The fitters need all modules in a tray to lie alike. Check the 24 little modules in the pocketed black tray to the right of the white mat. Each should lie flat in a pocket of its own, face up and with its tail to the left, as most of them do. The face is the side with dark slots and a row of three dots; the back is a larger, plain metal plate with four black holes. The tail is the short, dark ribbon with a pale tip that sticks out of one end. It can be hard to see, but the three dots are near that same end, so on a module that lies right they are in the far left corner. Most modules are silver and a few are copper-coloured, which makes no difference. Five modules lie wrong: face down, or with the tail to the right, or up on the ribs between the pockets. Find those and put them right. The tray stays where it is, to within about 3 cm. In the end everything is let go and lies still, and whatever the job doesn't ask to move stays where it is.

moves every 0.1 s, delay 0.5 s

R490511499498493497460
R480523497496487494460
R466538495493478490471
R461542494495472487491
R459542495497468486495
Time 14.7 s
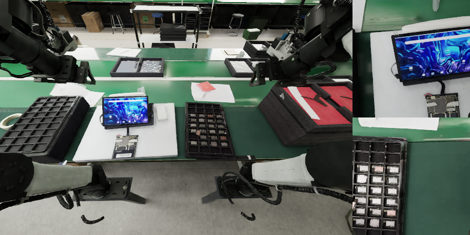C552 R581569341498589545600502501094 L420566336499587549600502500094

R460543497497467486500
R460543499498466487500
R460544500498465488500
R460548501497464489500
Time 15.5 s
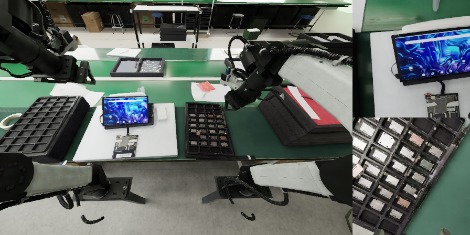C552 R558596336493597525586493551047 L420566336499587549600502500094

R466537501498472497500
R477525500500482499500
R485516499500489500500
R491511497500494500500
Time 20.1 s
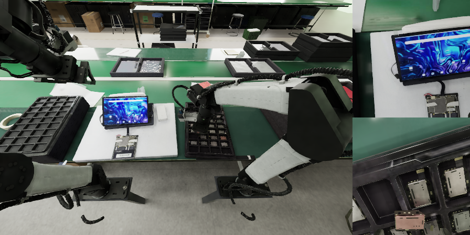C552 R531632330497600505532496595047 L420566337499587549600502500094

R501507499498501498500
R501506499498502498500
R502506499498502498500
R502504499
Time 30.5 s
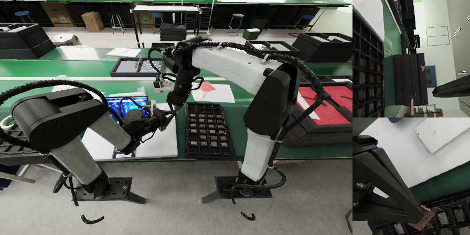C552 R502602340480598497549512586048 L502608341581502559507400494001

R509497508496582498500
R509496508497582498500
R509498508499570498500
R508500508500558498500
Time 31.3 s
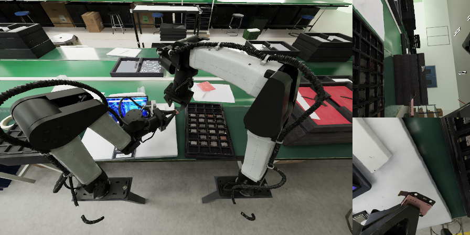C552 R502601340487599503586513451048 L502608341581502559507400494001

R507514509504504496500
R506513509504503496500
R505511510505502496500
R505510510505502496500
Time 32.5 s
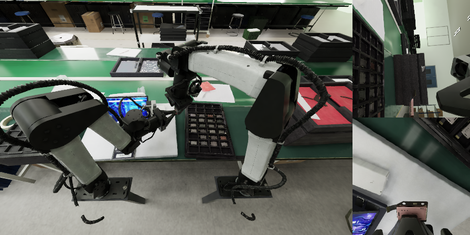C552 R502604340489599506558511419048 L502608341581502559507400494001

R506505507503500496500
R505504506503500497500
R505503506503500497500
R505503506503500497500
R505503506503500497500
R504503506503500497500
R504503506503500497500
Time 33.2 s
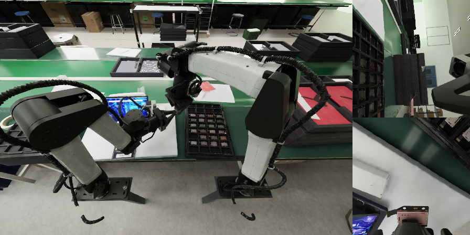C552 R503604341490599507558511419048 L502608341581502559507400494001

R504503505502500498500
R503503504
R503503504
R503503504
R503503504
R503503504
R503503504
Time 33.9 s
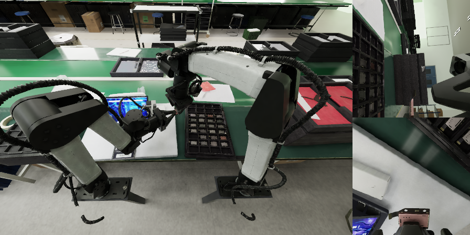C552 R503604341491599508558512419048 L502608341581502559507400494001

R503503503
R503503502
R502503501
R502502502
R502501502
R501501501
R499502499
R498504498499500499500
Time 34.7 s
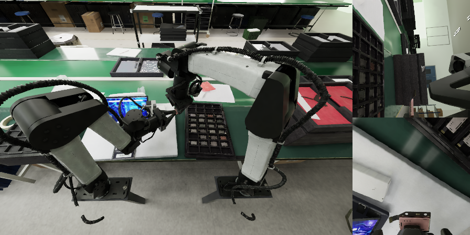C552 R504605342491599509558512419048 L502608341581502559507400494001

R498507499498500498500
R498510499497500498500
R498512499497500497500
R498514499497500497500
R498515499496500497500
R498517499496500496500
R498517499496500496500
R498517499496500496500
R498516499496500497500
R498515499496500497500
R498513499497500497500
R498509499498500498500
R499508499
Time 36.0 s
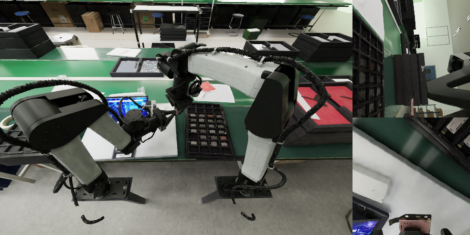C552 R504606342492599509558512419048 L502608341581502559507400494001

R499508499
R499508499
R499508499
R499508499
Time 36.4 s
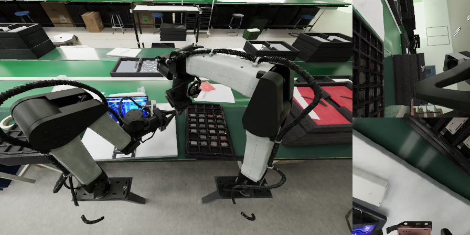C552 R503607342493600507558510419048 L502608341581502559507400494001

R499508499
R499506499
R500503499
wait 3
R500500500500501500476
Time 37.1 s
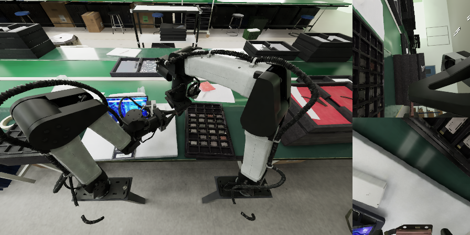C552 R503609342494600506559508419048 L502608341581502559507400494001

R500500500500501500476
R500500500500500500487
hold
hold
hold
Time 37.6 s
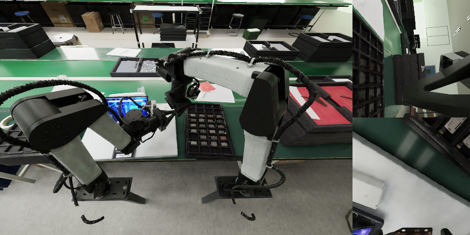C552 R503610341495600506558508419043 L502608341581502559507400494001

R500500501500500500507 L500500499500500500522
L500500499500500500522
L500500500500500500515
hold
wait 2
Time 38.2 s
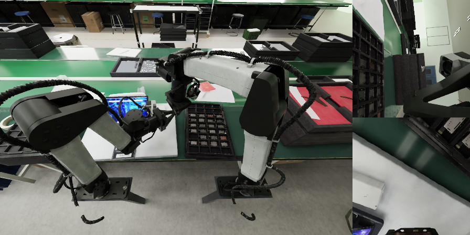C552 R503610341495600506558508419028 L502608341581502559507400494004

R506499504
R511499507
R520503507502494500500
R528507506505488499500
R534515494512472497500
R538516484519458496500 L499495501
R540520472523447491500 L497494504503497498500
R538526466524440486500 L492492510503494498500
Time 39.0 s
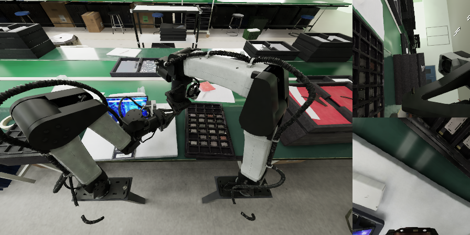C552 R504610342495600505558507419028 L502608341581502559507400494022

R520521480524445489500 L493494509502495498500
R507510496524453494500 L494498507501496499500
R494498510521469499500 L495498506501496499500
R489494512516481501500 L496499505501497500500
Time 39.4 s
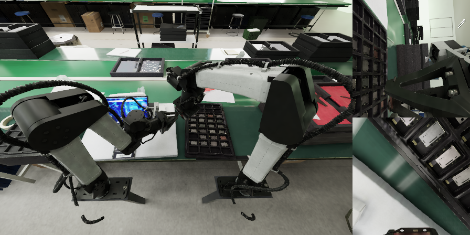C552 R516619339497599514575511435028 L504610338584505554509400496022

R487492512512489503500 L496500505500497500500
R488492509509494503500 L496501505
R491493506507496503500 L496501505500497500500
R492493505506497503500 L496501505
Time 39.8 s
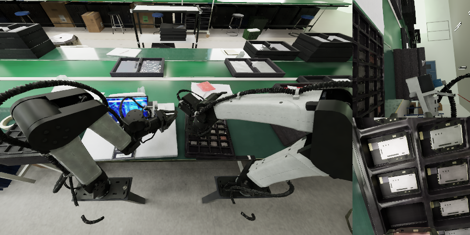C552 R527631325501597524598504481028 L504608339583503556507400494022

R495494505505498503500 L496501505500497500500
R496494505505498502500 L496501505
R496493505504498502500 L496501505
R496493505504498502500 L497501504
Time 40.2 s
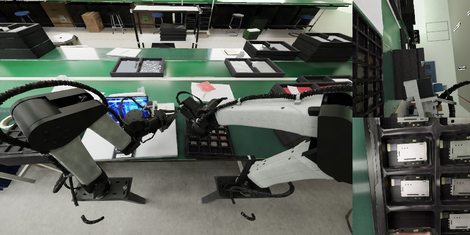C552 R525632326499595531600504492028 L503608340583502556507400493022

R496493505504498502500 L498501503
R496493505504498502500 L498502502
R496493505504498503500 L498502502
R496493505504498503500 L499502502
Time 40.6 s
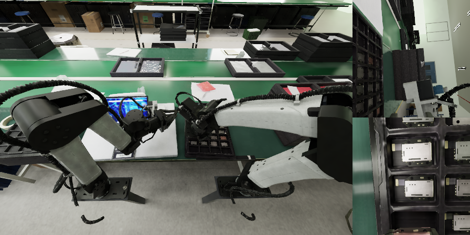C552 R525632326498595532600505493028 L503608340582502556507400493022

R496493505504498502500 L499502501
R496493504504498502500 L499502501
R496493504504498502500 L499502501
R497493505504498502500 L499502501
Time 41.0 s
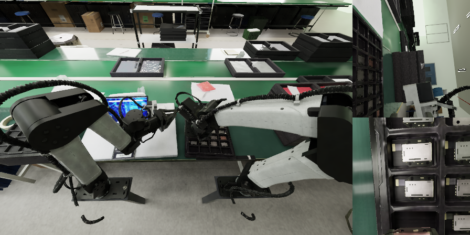C552 R525632326498595533600505493028 L503608340582502557507400493022

R497493505504498502500 L499502501
R497493505504498502500 L499502501
R497493505504498502500 L499502501
R497493505504498502500 L499502501
R497493504503499502500 L499502501
R498493503503499502500
R498494502502500502500
R498495502
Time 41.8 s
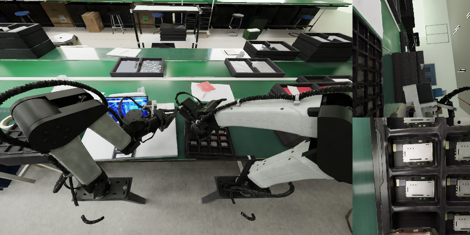C552 R524632327498594533600505493028 L503608340582502558507400493022

R499496501
R499496501
R499496501
R499496501
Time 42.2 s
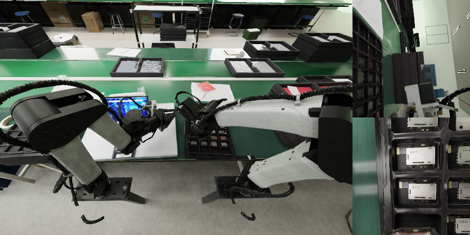C552 R524631327497594534600505494028 L502607341581502558507400493022

R499496501
R499496501
R499498501
hold
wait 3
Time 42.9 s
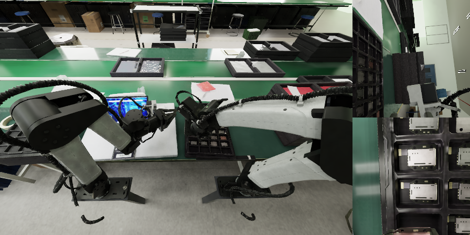C552 R524631327496594535600506494028 L502607341581502558507400493022

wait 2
R500502499499499499500
R500505498
R501507497498499497500
R502510497497499496500
R502511497497499496500
R503514496496499495500
R503515496495499495500
R503515496496499495500
R503515496495499495500
R503515496496499495500
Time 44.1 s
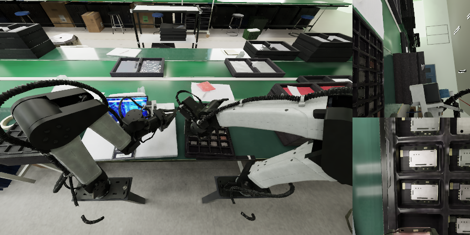C552 R524631328496593535600507494028 L502608341581502558507400493022

R503514495496499495500
R503514495496499495500
R504515495495499495500
R504515495495499495500
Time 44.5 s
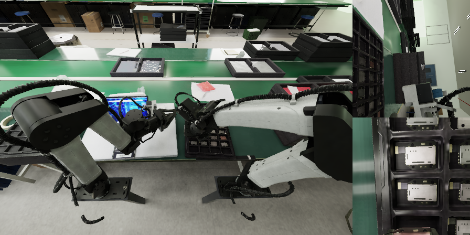C552 R524633327498594533600504494028 L502608341581502558507400493022

R504514495495500495500
R504513495496500495500
R504513495496500495500
R504513495496500495500
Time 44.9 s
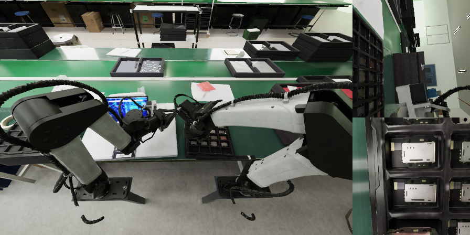C552 R524635327500595531600501495028 L502608341581502558507400493022

R504512495496500496500
R500500500500500500500
hold
hold
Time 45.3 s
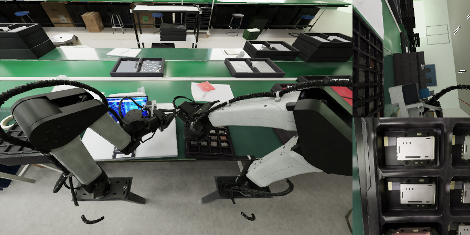C552 R525637326503596529600499495028 L502608341581502558507400493022

hold
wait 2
R501503499499500499514
R501505499499500499505
R500501499500500501500
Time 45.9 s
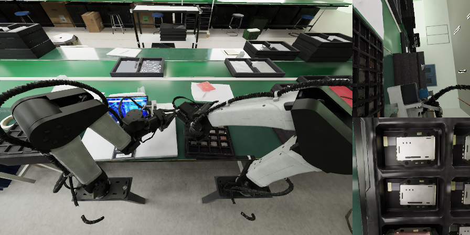C552 R525638326503596529600498495028 L502608341581502558507400493022

R500498499501500502500
R500492499503500504500
R500486499504500506500
R502480498503500505500
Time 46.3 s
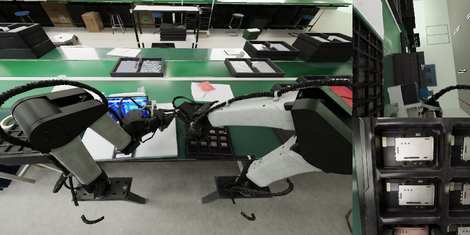C552 R525638326503595530600498495033 L502608341581502558507400493022

R504478498501500503500
R517480492495499501500
R530480487490499501500
R544483480486498502500
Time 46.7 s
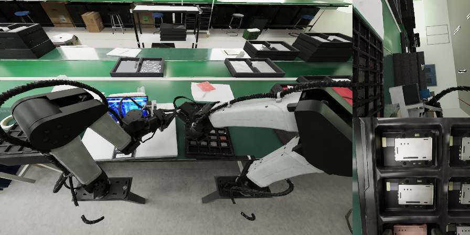C552 R525637326502595531600500495033 L502608341581502558507400493022

R551488473482496503500
R546498470481494502500
R537506468480492501500
R520511473484492501500
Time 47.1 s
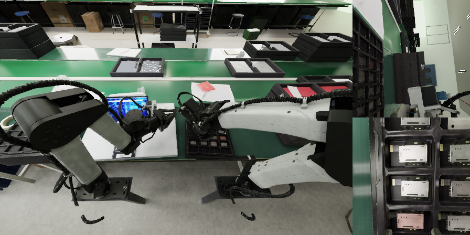C552 R527630326497594535600505495033 L502608341581502558507400493022

R510511480488493502500
R504510485491494503500
R503508489493496503500
R501506491495498503500
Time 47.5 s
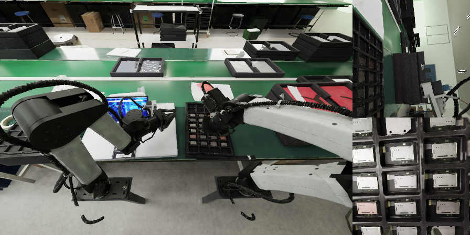C552 R543624325495596528599507491033 L502608341581502558507400493022

R500505492495498503500
R498503493496499503500
R498502494496499503500
R497502493496499503500
